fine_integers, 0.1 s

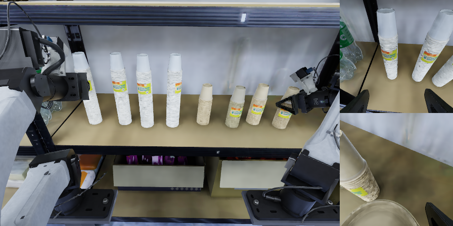R 362 -413 98, 72 51 -46, 58 -81 2, 78. L 213 300 221, 92 7 -39, 8 -100 0, 78. Camera -252 26 430, 84 0 -53, 1 -100 1
36161,-41298,9844,-23354,-7620,-14195,7765,21288,29993,22068,-25800,-1060,-17155,7786

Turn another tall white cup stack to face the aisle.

36286,-41325,10075,-23191,-7642,-14322,7776,21293,29977,22052,-25796,-1052,-17151,7828
